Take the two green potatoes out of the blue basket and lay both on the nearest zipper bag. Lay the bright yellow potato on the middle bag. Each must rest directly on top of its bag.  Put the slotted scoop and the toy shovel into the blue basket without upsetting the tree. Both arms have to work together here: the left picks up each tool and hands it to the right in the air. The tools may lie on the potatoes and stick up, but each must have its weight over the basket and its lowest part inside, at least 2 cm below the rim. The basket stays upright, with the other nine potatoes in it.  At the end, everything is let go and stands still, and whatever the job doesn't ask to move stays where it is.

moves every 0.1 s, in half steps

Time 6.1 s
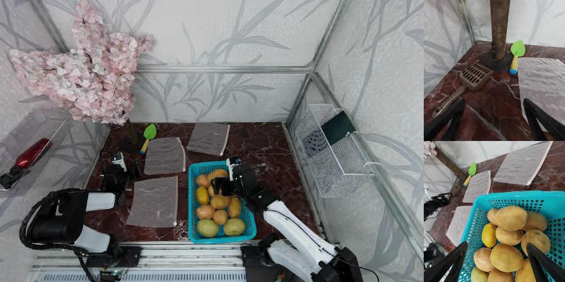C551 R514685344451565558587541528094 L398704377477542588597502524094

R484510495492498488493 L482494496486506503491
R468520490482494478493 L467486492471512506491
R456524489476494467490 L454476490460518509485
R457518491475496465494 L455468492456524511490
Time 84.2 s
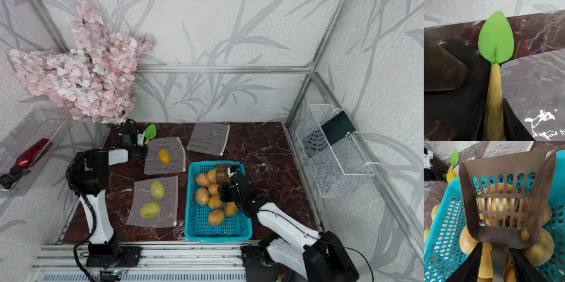C551 R517703344459571557591538519045 L407721416502572569599505491025

R512430485499500503500 L522432486502504499490
R507390487499498512500 L536392477510506493490
R504374491496496518500 L545356470518506486490
R496384500486492525500 L553340464526504471490
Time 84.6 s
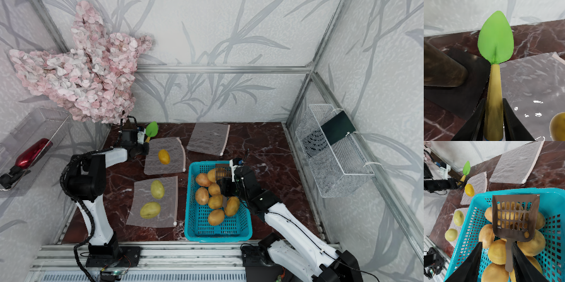C551 R516683345452564560587544522045 L412710413506570572599503489025

R488396506479490529500 L564346458524504459490
R473418514476486537500 L574384451512504449490
R460436518474482542500 L579412448502506443490
R456462523476482546500 L582432445493506443490
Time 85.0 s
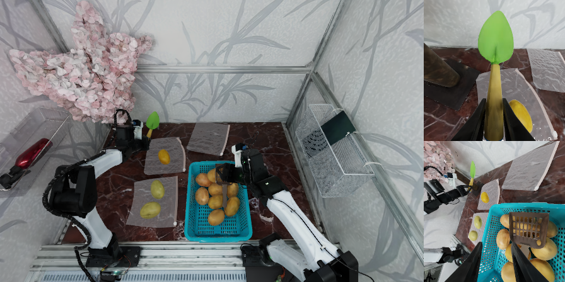C551 R513669350439559553577561521045 L422693408520561577598482488025

R452472529478482549500 L581438443490506442490
R462474522488486538500 L560448456492506454490
R460464532494486541500 L559444454494506454490
R456454541498486544500 L563440452493506452490
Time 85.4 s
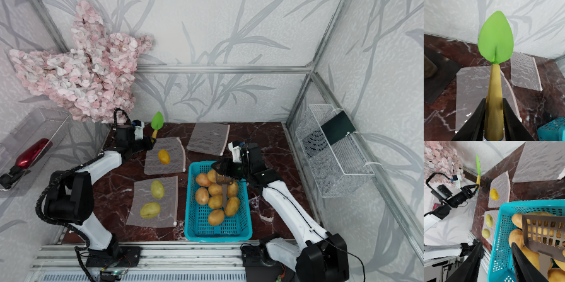C551 R508669353426552542563576517045 L431688402534558574591460489025

R465458538499490538500 L554448457495504460490
R463458542499490541505 L560438456496506457490
R462454544499490546505 L563434452497506454490
R470460538501492538500 L550442461499504462490
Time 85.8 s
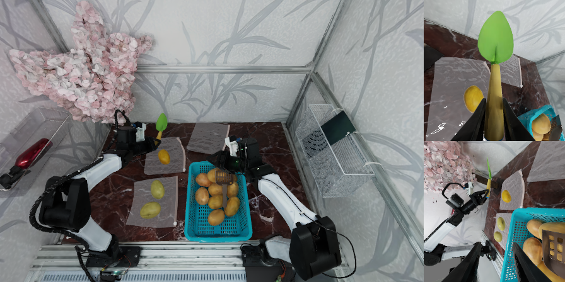C551 R502667359416539537547587515050 L440684396545555570582443491025

R470462542499490538500 L557436457500506457490
R466458544500490543500 L561428457503504453490
R474464538500490536500 L551436463504504460490
R473464539498490539500 L556430460507504456490
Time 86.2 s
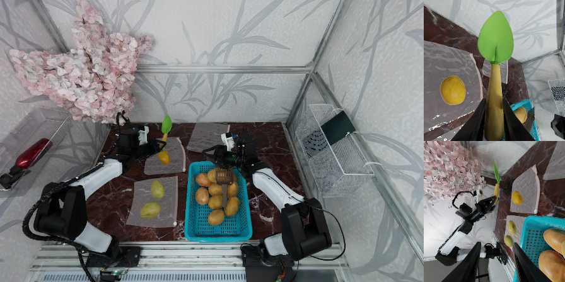C551 R496665365409526533531594512050 L448680390555548568570429494025

R469456541500490543500 L559426456508504451490
R476460537500492536500 L548436462509504460490
R474464538499492538500 L555430458511504456490
R469454541500490543500 L557422457513502451490
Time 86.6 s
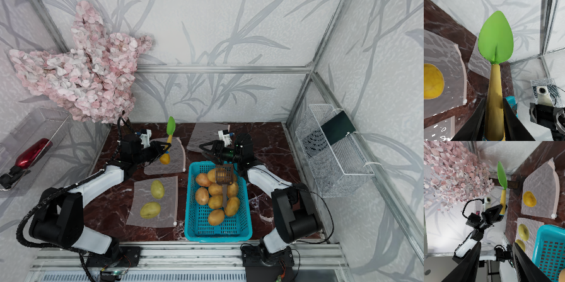C551 R493664370406514530517598508050 L455677385562540568558419495025

R476456532503492537500 L546432463513502460490
R488462520506494524500 L549426459513500455490
R495458503510496515500 L551420460514498452490
R497462499512496510500 L540428464513498460490
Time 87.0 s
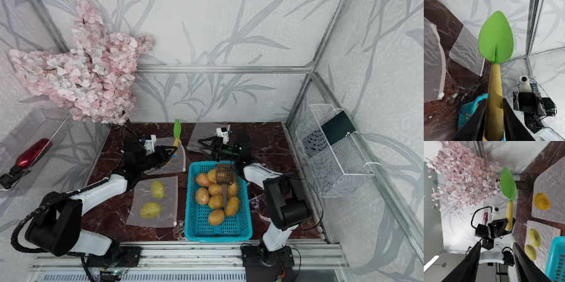C551 R490661375404501528503600505050 L466674377570527566539408495025

R497474499510496506500 L539426467514496457490
R498482501508498503500 L531424473514494457490
R498486501508498503500 L529428469515492459490
R498488501505498502500 L519434477515494468490
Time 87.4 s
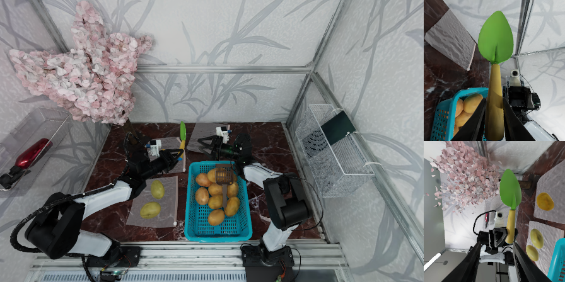C551 R490660375404499527501600506050 L472671372573516566526403496025

R498490501505498502500 L511432483514494470490
R498490501505498502500 L506436486513494473490
R499490503507498501500 L509442482512496476490
R499490503507500501500 L510450479511496478490
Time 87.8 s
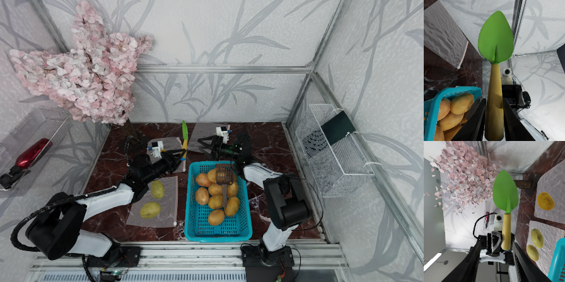C551 R490660374404499527501600506050 L476667369573507567514401495025

R499490503507500501500 L505452484511496478490
R499492503507500501500 L503454485512496480490
R499492503507500501500 L503456487511496481490
R499492503507500501500 L504460487510496484490
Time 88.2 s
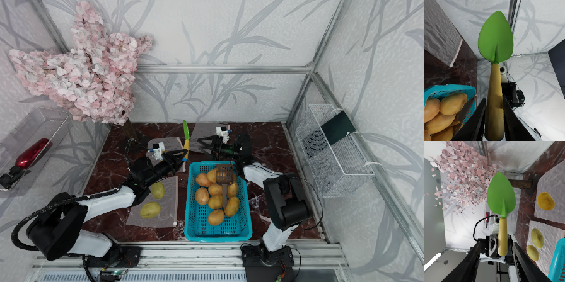C551 R490660374404499527501600506050 L478664367573501568507400494025

R499492503507500501500 L502466490509496486490
R499492503507500501500 L498472492508496489490
R499492503505500502500 L494476496507496492490
R499494503 L492480497506498495490
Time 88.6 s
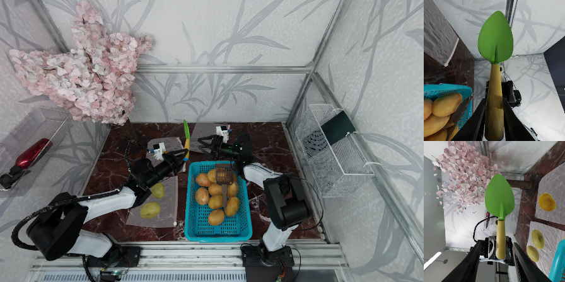C551 R490659375404498527500600508050 L479663367573498569504400493025

L494482496506498495490
L494482496507498496490
L494484496507498496490
L494484496507500496490
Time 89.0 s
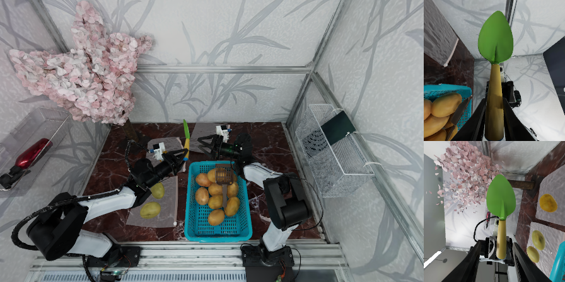C551 R490658375404497527500600509050 L479662367572497569503400493025

L494484496507500496490
L494484496505500497490
L494486496505500497490
L494486496505500497490
L494486496505500497490
L494486496505500497490
L494486496505500497490
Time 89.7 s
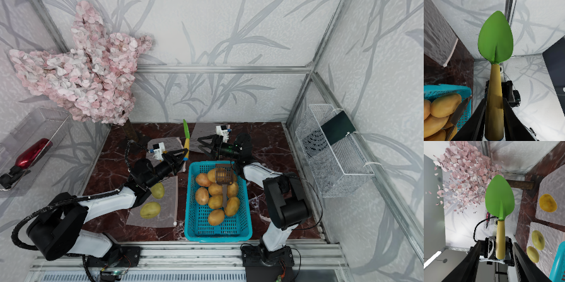C551 R490658375404498527500600509050 L479662367572497569503400492025

L495486496
L496486497
L496486497
L496486497
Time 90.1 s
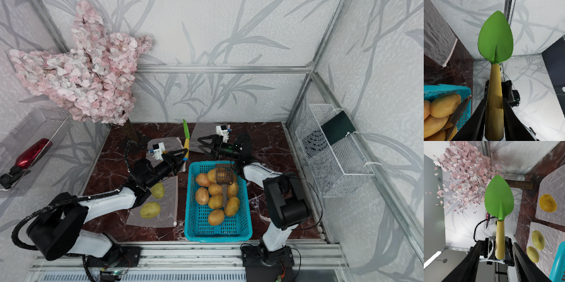C551 R490658375404498527500600509050 L479662367572496569503400492025

L498488496
L498488496
L498490496
L498488496
L498488496
L496490497
L496490497
L496488497
L498488496
R471506506 L500494496
R443510511 L504498494503502501490
R443510511502502499500 L502500495
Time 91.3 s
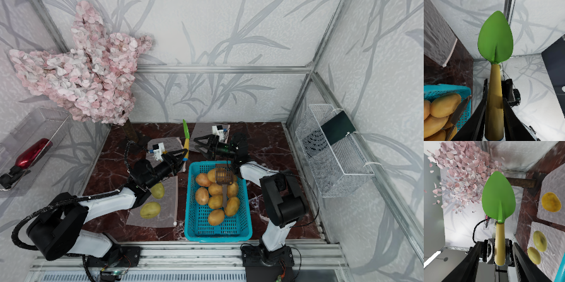C551 R484659375403498524500600509050 L479662366572496569503400491025

R438510516502506499500 L501498497
R439508522504510498500 L501498497
R449506524504510498500 L501498497
R471508517501508497500 L501496497
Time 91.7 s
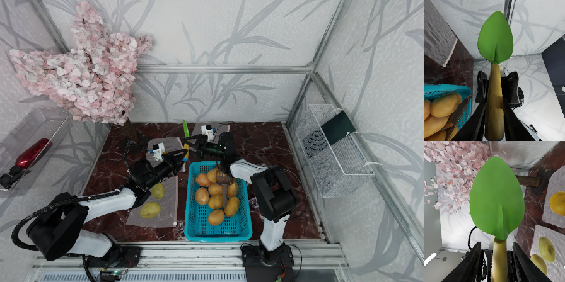C551 R473660376403497524500600510050 L479662366572496569503400491025

R497510515499510498500 L501496497
R507506514499508498500 L501498497
R508506512499506498500 L501498497
R508506512499506498493 L503498496
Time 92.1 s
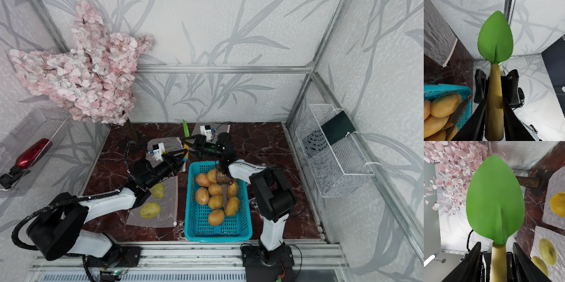C551 R473660376403497525500600510050 L479662366572496569503400491025

R507506510499506498493 L501496497
R507506510499506498486 L501496497
R507506510499504498486 L501496497
R507506510499504498486 L501496497
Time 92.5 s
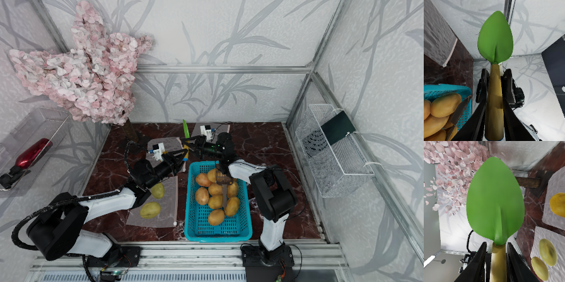C551 R473660376403497526500600510030 L479662366572496569503400491025

R507506510499504498486 L503496496
R506506508499504498486 L501496497
R506504508501504497487
R508504507501504497488
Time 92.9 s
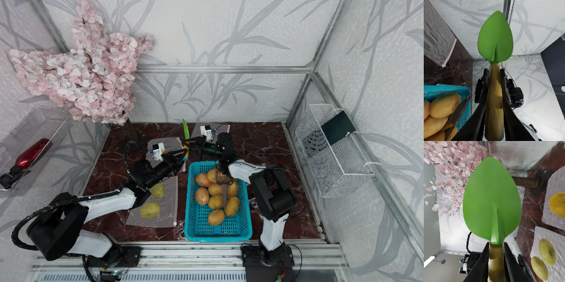C551 R473661376403498526500600509019 L479662366572495569502400491025

R508504507501504497489
R508504507501504497493
R508504507501504497493
R508504507501504497493 L501500497501500502527
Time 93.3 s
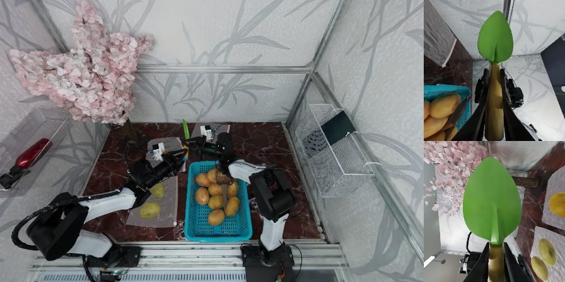C551 R473661376403498526500600509019 L479662366572495569502400491025

R505504506 L501500497501500502527
R505502504 L501500497501500502518
R504498503
R504496503
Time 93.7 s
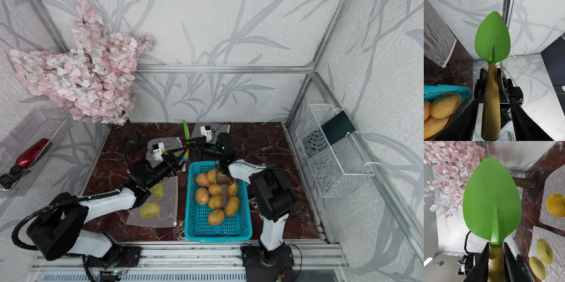C551 R473662377404499526502600509019 L479662366572495569503401490050

R504494503
R530496489502500499490 L477500481
R556498473502498495490 L450500465
R561500469502496495490 L449500466
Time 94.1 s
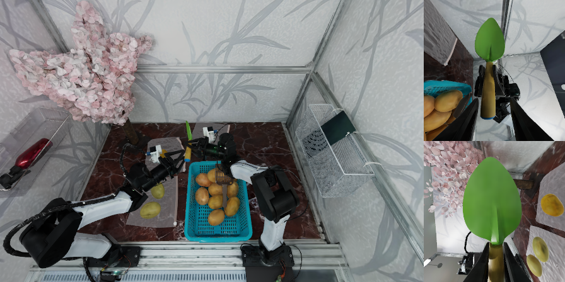C551 R477664377404502528504600508019 L475661362573494569503401489050

R551496456503494485490 L442498469500502504500
R534496444509490473490 L437506469497504508500
R524506443506488472490 L442518471495504512500
R524520436506488463490 L441520472496508522500
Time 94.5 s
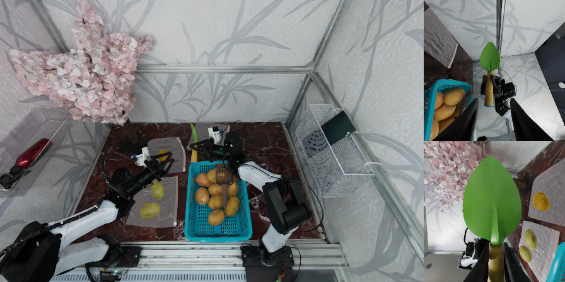C551 R482662371404511526515598513019 L464658357572493569504401485050

R525536435502490456490 L441524476495514534500
R528540432502490447490 L435532482495514543500
R528532432506492445490 L443534482493518548500
R529526434509492444490 L452528482494522550500
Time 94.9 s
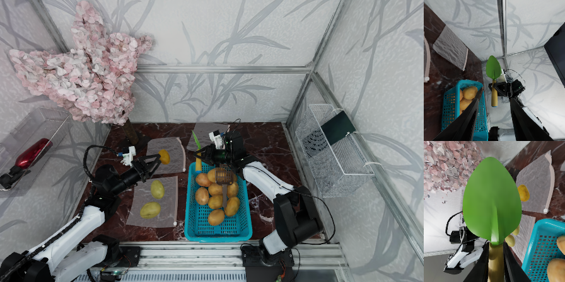C551 R486667364409533524537591516019 L452659356573505568522404483050

R528532427507490443490 L452524482497524551500
R531536428506490441490 L470522482494520537500
R533538429506492441490 L492524480493518522500
R536534430507492443490 L507522483492514511500
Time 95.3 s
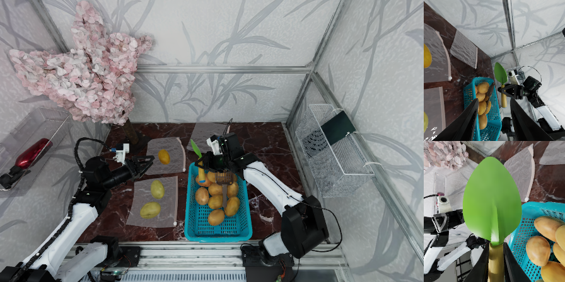C551 R489672354421557521561577522019 L446661355575518563537409482050

R536530430508494442490 L506510490494508505500
R538526433508494442490 L503502496
R540524437509496444490 L502496499
R541526441509496444490 L502492499
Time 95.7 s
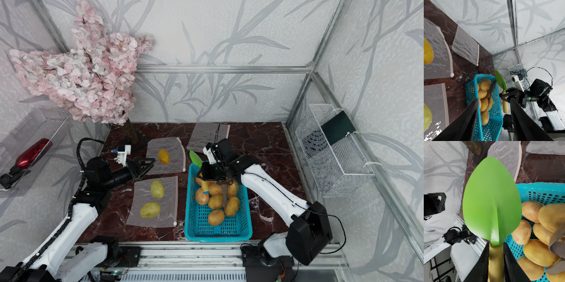C551 R492676344438576520578556528019 L446663354576520562539409483050

R543528444509498444490 L502492499
R542530447509498444490 L501490502
R544530450509500444490 L501490502
R544532455511500443490 L501490502
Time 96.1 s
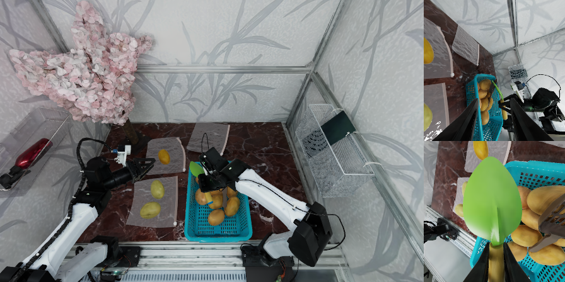C551 R495682335460589521588531535019 L446663354576521562539409483050

R543536460511500443490 L501490502
R542544463511502443490 L501490502
R543550465508504442490 L501490502
R545550466508506442490 L501490502
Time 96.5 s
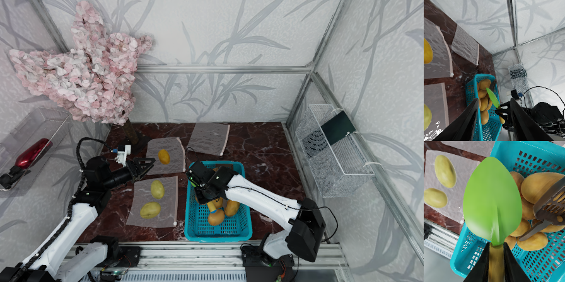C551 R498688328484596525591504542019 L446662353576520561538409482050

R545548466510508441490 L501494502
R544550471511508447490
R540550477511508456490
R538544483511510465490
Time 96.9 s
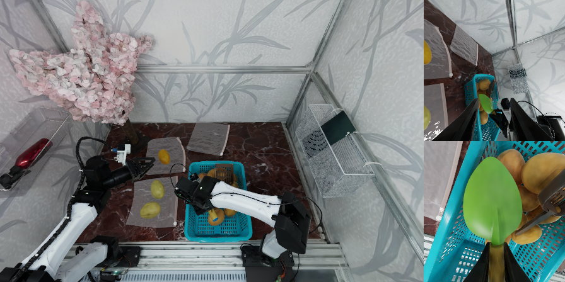C551 R500695324504596528588483544019 L446661353577520561538409482050

R538536487509510473490
R536536491505510479490
R533534494503510485490
R527534495503508487490
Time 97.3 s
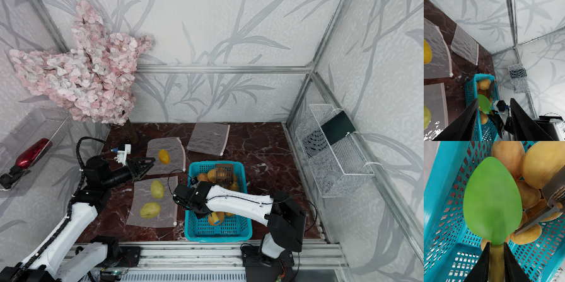C551 R502700323513594530587475542019 L446662354577521561538409482050

R522532495502508490490
R520530494503506492490
R520528494503506492490
R520530494503506492490
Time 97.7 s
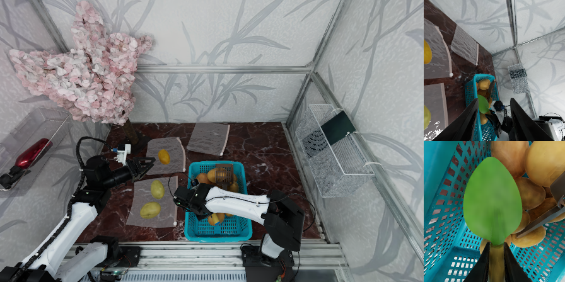C551 R502703323514594531587474542019 L446661354577521561538409482050

R518526495503506492490
R520522494503508492490
R520516494503508492490
R520512494503506492490
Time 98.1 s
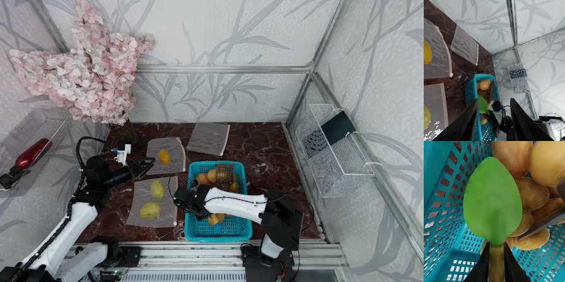C551 R502705323514594531587474542019 L446661354577521561538409482050

R521512494500506491490
R523512493500506491490
R523512493500506491490
R523512493500506491490
R523512493500506491490
R523512493500506491490
R523512493500506491490
R523512493500506491490
R520510494501506493490
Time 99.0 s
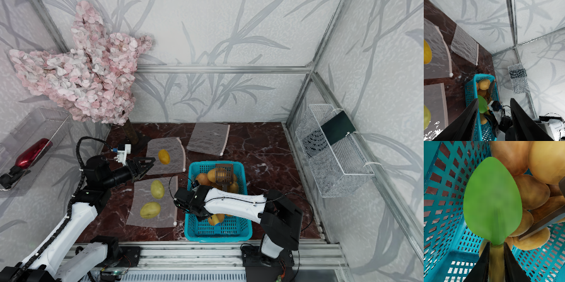C551 R503706322515594531587472541019 L446661354577521561538409482050

R513504495502504495490
R508500498
R506500499
R506500499
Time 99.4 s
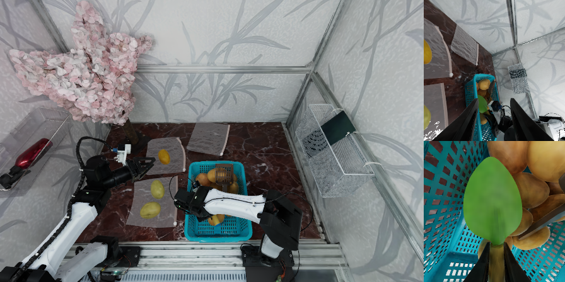C551 R504706322516593532587471539019 L446661354577521561538409482050

R506500499
R505500497
R505500497
R505500497
R506500499
R506500499
R506500499
R504500498
R504500498499500498528
R504500498499500498528
R504500498499500498519
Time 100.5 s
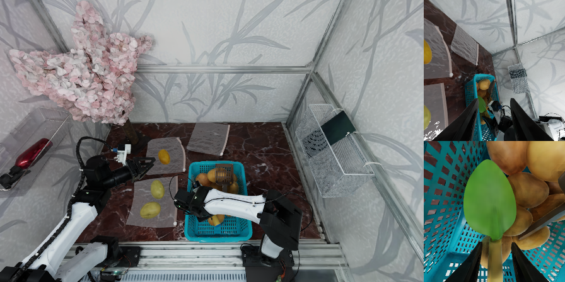C551 R504706322517593532587471539045 L446661354577521561538409482050

R504500498
R504500498
R504500498
R502462495
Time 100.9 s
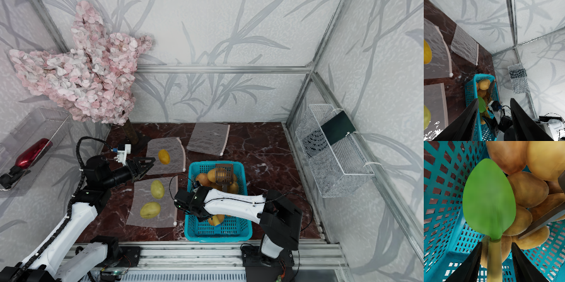C551 R504706322517593532587471539046 L446661354577521561538409482050

R500426491
R502384495503500505500
R506358499507500510500
R528346502507502510500
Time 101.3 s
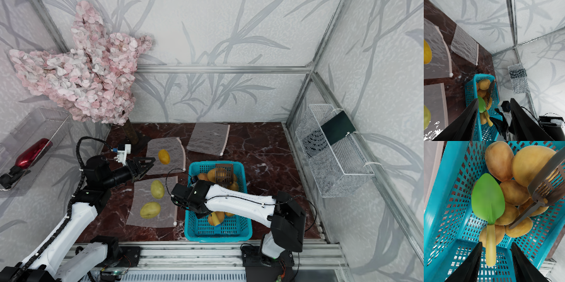C551 R503691322515593533588472539046 L446661354577521561538409482050

R541342506509502509500
R539392505505500504500
R532440501
R524478499
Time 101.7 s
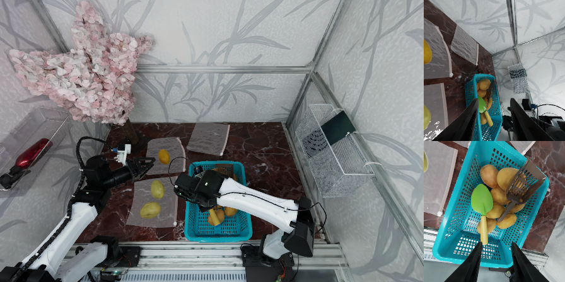C551 R507676322512593535589474538046 L446661354577521561538409482050

R512488501
R505488504
R503488505
R501488506
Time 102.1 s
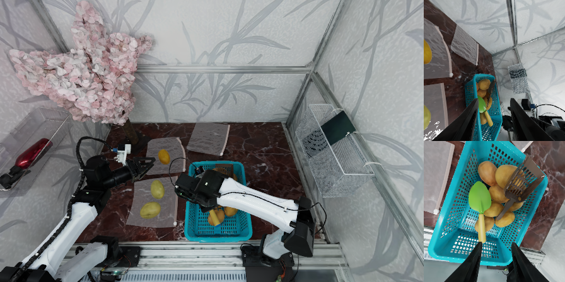C551 R508676322514593535588472539046 L446661354577521561538409482050

R500488504
R500488504
R500488504
R498488505
R498488505
R497488504
R497488504
R497488504
R497488504
R497488504
R497488504
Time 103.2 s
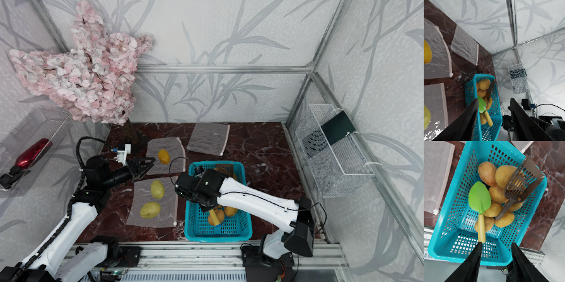C551 R508676322514593535588473539046 L446661354577521561538409482050

R499490503
R501494502
R500496500
hold
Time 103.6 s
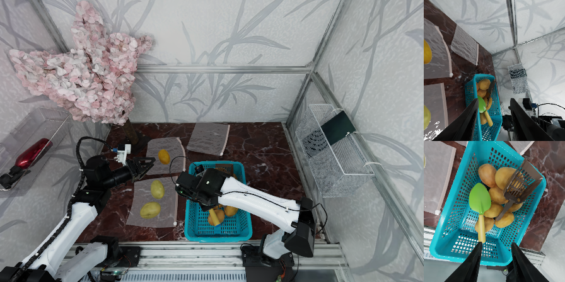C551 R508675322513593535588473539046 L446661354577521561538409482050

hold
hold
hold
hold
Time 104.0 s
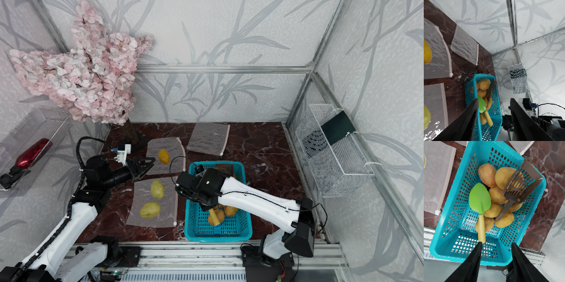C551 R508675322513593535588473539046 L446661354577521561538409482050

done
